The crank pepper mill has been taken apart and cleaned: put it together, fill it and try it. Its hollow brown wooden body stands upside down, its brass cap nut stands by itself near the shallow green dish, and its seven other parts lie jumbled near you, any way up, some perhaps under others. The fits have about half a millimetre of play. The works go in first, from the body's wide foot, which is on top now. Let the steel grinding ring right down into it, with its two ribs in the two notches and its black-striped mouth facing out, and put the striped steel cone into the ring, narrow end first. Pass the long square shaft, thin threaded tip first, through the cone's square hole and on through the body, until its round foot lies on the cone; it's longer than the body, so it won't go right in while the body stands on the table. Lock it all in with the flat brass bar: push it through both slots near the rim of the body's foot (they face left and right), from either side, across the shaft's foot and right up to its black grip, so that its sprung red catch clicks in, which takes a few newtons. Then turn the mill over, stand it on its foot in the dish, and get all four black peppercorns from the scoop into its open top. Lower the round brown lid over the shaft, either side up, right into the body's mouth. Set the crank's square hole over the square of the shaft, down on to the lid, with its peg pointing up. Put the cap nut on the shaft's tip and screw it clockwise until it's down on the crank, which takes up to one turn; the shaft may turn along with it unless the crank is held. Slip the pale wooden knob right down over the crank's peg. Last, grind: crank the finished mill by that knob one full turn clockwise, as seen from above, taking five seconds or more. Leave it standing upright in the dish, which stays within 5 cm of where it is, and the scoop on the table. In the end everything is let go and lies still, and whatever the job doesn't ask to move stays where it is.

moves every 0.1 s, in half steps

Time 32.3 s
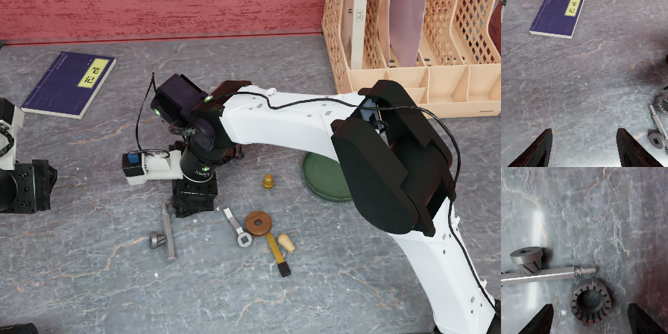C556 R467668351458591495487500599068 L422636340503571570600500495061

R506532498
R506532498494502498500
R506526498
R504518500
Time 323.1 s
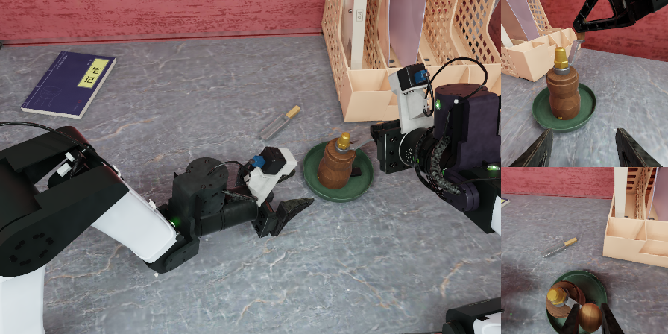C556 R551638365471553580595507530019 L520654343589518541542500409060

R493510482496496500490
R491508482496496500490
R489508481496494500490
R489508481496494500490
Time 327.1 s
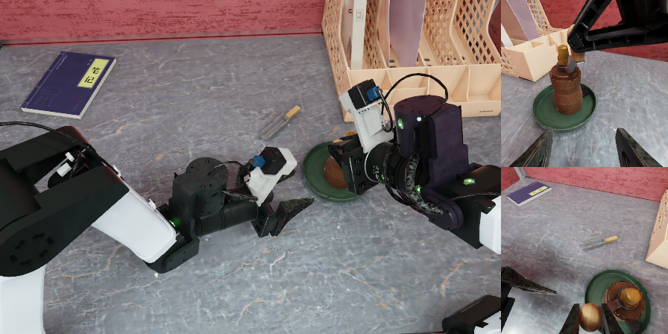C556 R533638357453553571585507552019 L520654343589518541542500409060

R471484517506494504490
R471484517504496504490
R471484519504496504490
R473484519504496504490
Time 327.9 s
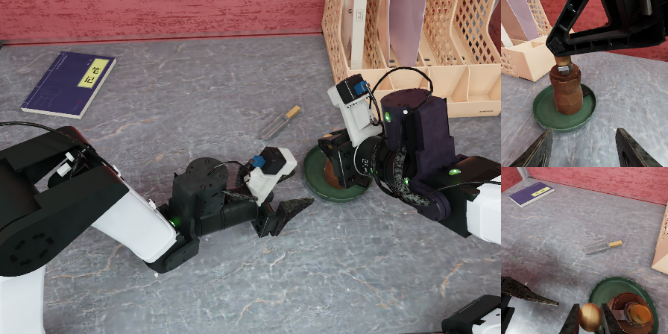C556 R529639360452553570584506553019 L520654343589518541542500409060

R486492509
R486492507
R486492507
R486492507
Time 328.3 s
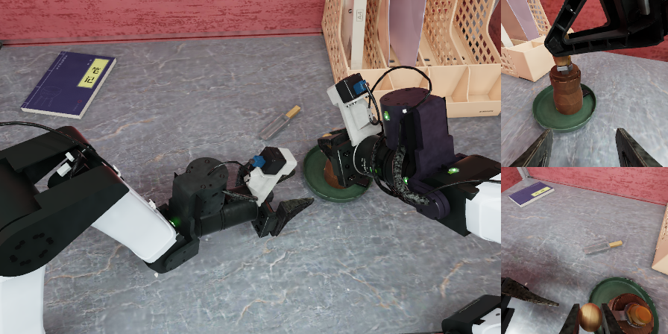C556 R529639360452553570584506553019 L520654343589518541542500409060

R486492507
R488492505
R492492504
R494492504
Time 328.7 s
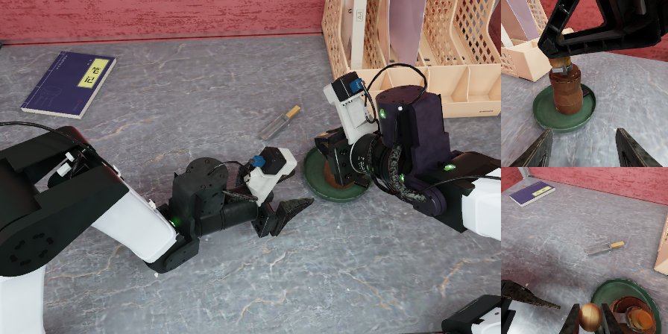C556 R528639361451553569584507554019 L520654343589518541542500409060

R496492504
R496492502
R498494502
R498494502
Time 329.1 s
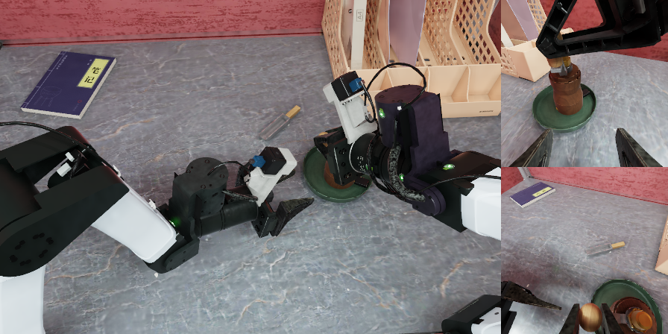C556 R528638361451553569584507554019 L520654343589518541542500409060

R498494502
R498494502
R498494502
R500494502
R500496502
R500496502
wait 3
R500498500500500500516 L461476482
R500498500500500500516 L420454462
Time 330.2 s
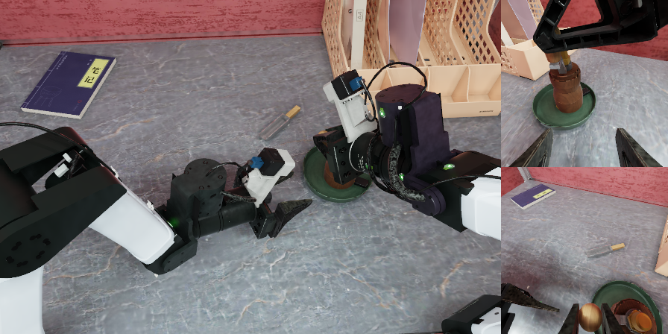C556 R527638361451552570584507554026 L517654342589520541542500409060

R511482485500500500514 L386432448
R524468469 L382414446
R539446448498500498512 L426448460
R549432434496500498512 L467492472498506504500
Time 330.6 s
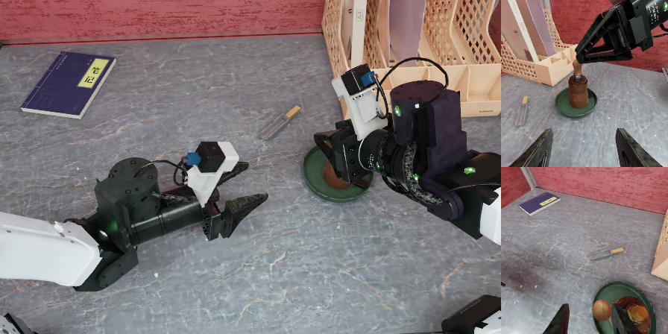C556 R529629357448548571583508555041 L501638336589512545545502411060

R560430423492500496522 L495528486492508510500
R568440415486500491516 L498538490489506511500
R551484434483500487509 L498530490494506508500
R530522455479500487500 L498522494496504506500
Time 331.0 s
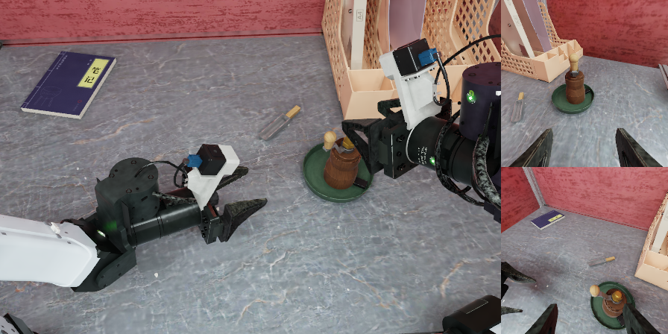C556 R537611348447542574583507555060 L501641335589516542543501410060

R515554475477500487500 L498518496496502504500
R513554485479500487500 L498510498
R511540489486502491500
R510532491490502492500
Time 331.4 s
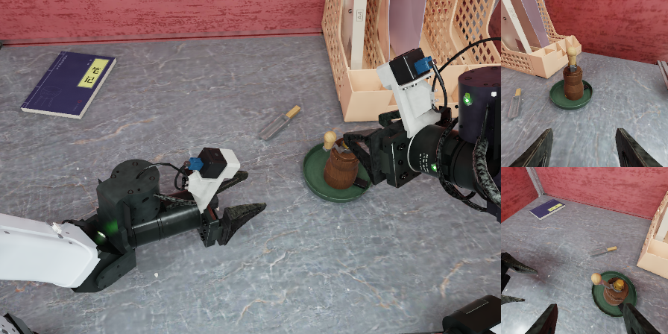C556 R537615346448549570583508555060 L501642334589518541542500409060

R508526494492502494500
R508520496494502496500
R506516498
R504512500
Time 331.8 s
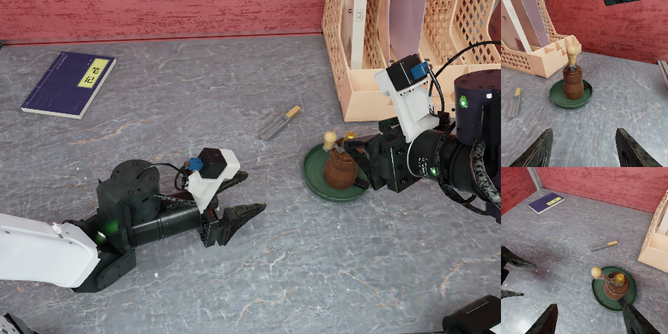C556 R538618345449552568583508555060 L501642334589518541542500409060

R504506502
hold
hold
hold
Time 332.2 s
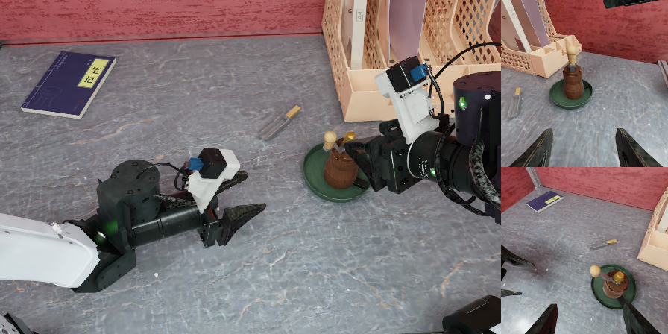C556 R538618345450553568583508555060 L501642334589518541542500409060

hold
R493516514504498498496
R489532525506498498500
R489528523506498498500
R487520527510498498494
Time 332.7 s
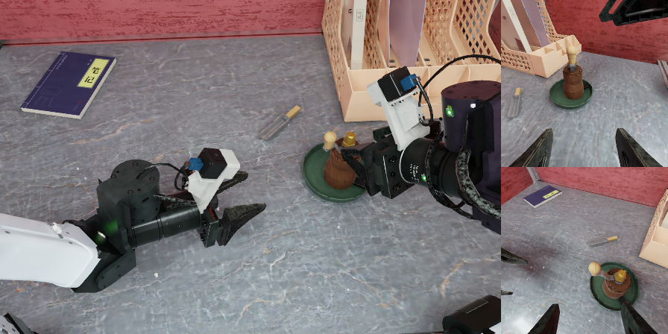C556 R538624347450554568583507555055 L501642334589518541542500409060

R484510531512496501494
R484512531512496501500
R487504523512496503500
R489500521512498503495
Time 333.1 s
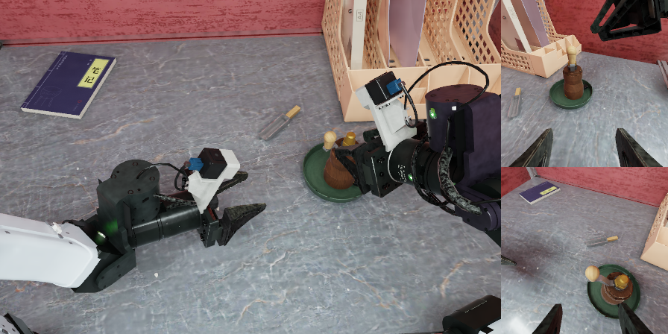C556 R536629350450554568582505556050 L501642334589518541542500409060

R489498519512498503495
R489500519510498500500
R491504518508498500500
R491502518508498500500
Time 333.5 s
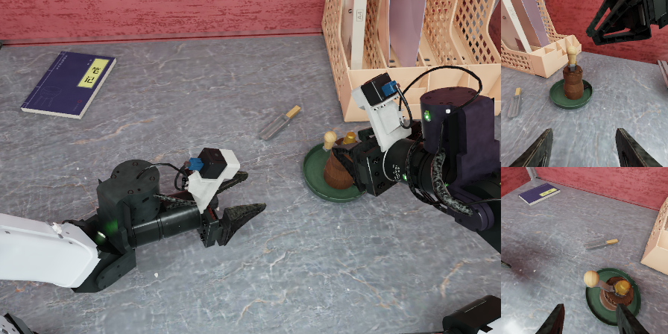C556 R535631352450552569582503557047 L501642334589518541542500409060

R491504516506498500500
R491502516506498502500
R491498512506498502500
R494494508506498502500
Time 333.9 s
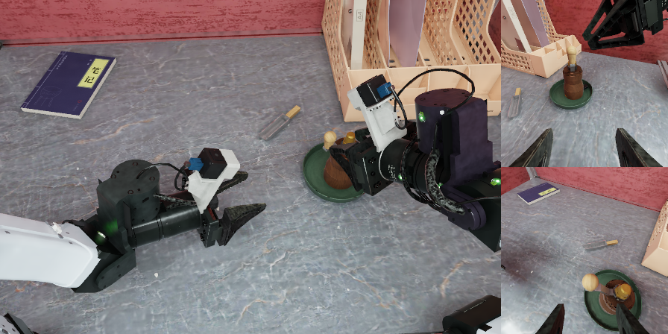C556 R535632354450552569582503558047 L501642334589518541542500409060

R496492508
R496494506
R496496504
R496496504
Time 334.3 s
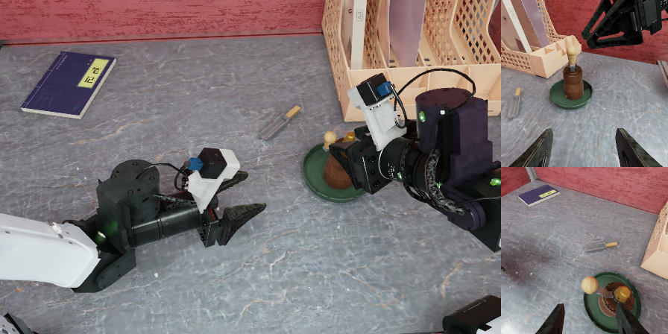C556 R535632354449551570582502558047 L501642334589518541542500409060

R496496502
R498498502
hold
hold
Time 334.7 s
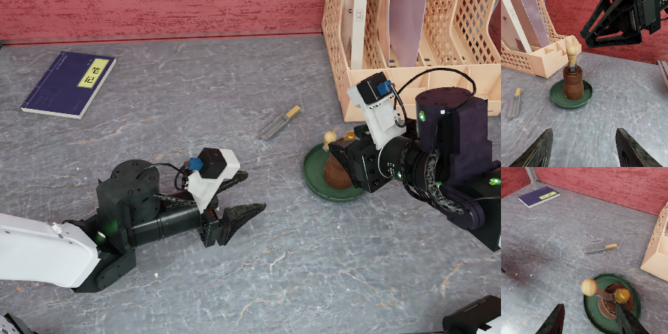C556 R534631355449550570582502558047 L501642334589518541542500409060

hold
hold
R492508510
R485514519
R487512517
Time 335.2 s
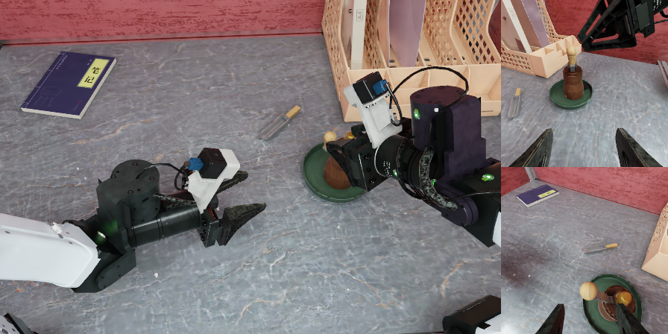C556 R534633356449551569582502558047 L501642334589518541542500409060

R487508517
R485500517
R483504519
R487502515
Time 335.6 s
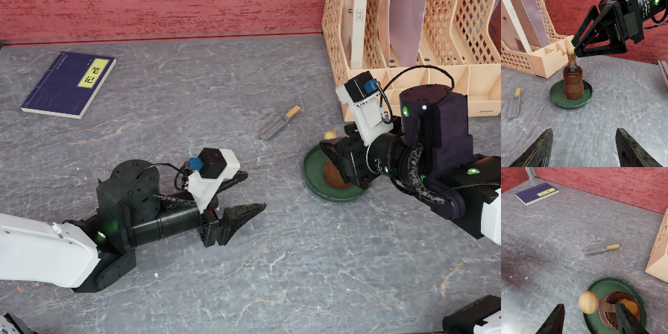C556 R532635359449551569581502558047 L501642334589518541542500409060

R489500511504502502495
R492500510504502502495
R492504510
R494510506500502502494
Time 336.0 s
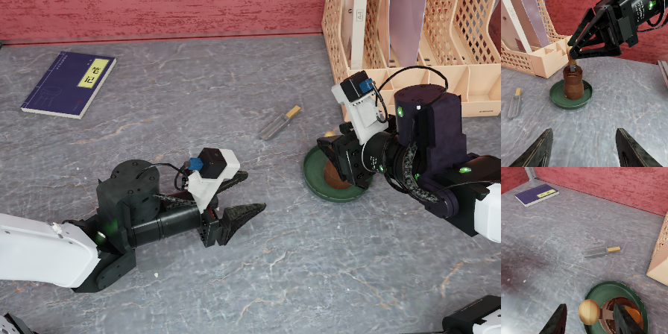C556 R531636360449550570581502559042 L501642334589518541542500409060

R496512504500502502494
R498506502
hold
R496498502
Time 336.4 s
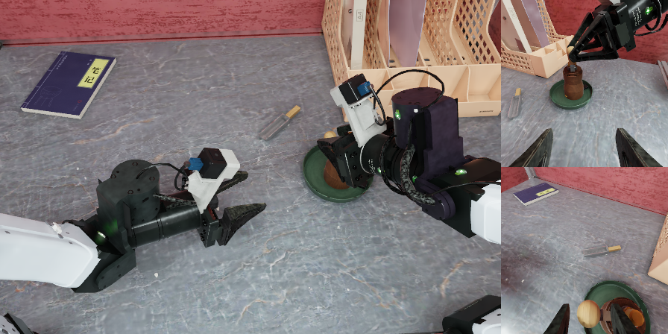C556 R531638361449550570581502559037 L501642334589518541542500409060

hold
hold
hold
hold
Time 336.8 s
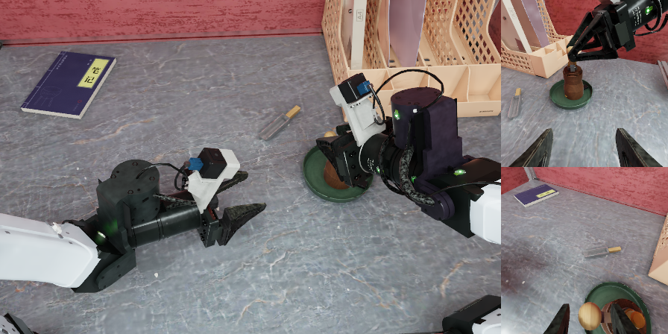C556 R530637361449550570581502558037 L501642334589518541542500409060

hold
hold
hold
R500500500500500498463
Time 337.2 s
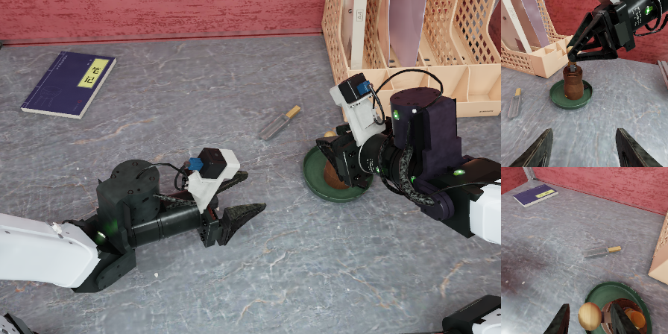C556 R530638361449550570582502558028 L501642334589518541542500409060

R500500500500500498463
R500500500500500500483
R502500500500500500482
R502500500500500500482
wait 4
R500498500
R500498502
R498498504
R498498506
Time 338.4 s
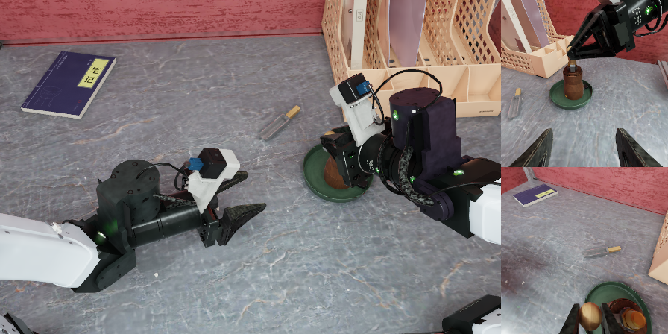C556 R530638361449550570582502558019 L501642334589518541542500409060

R496498508
R496496508
R496496510
R493496512
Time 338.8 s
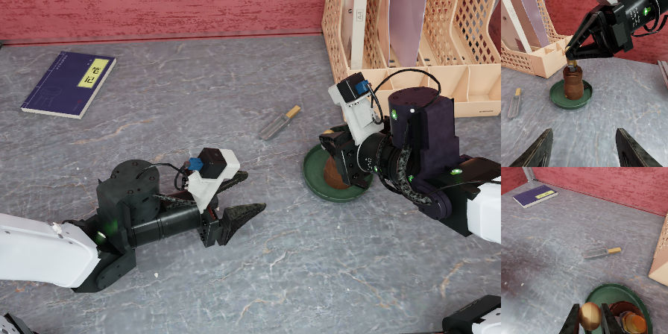C556 R530638362449549570582502558019 L501642334589518541542500409060

R493496514
R493496514
R493496516
R493496518
